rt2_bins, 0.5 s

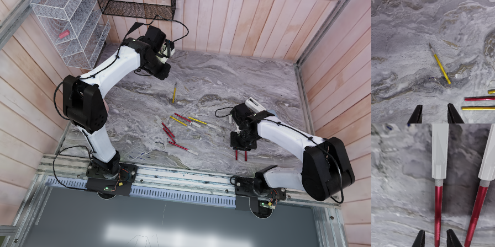R 152 -211 35, 1 2 -100, 1 -100 -2, 20. L 393 142 186, 42 -21 -89, -45 -89 0, 26. Camera -192 -1 850, 47 3 -88, 11 -99 2

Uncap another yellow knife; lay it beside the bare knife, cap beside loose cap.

0 141 127 166 128 128 128 146 110 122 109 122 121 70 181
